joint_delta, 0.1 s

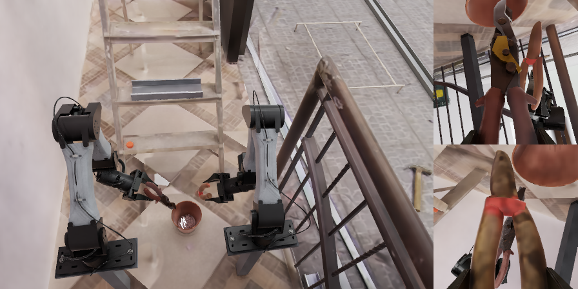R joints -4 147 33 36 -54 79, 238 -109 276, 17 80 -57, -94 -5 -34, 62. L joints 0 143 54 -20 55 -55, 242 91 303, -18 -82 -54, 93 -33 18, 51. Camera -255 4 1310, 55 -14 -82, -14 -99 7

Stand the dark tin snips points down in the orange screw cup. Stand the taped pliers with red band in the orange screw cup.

R469555528443393564459 L518565556414590449459
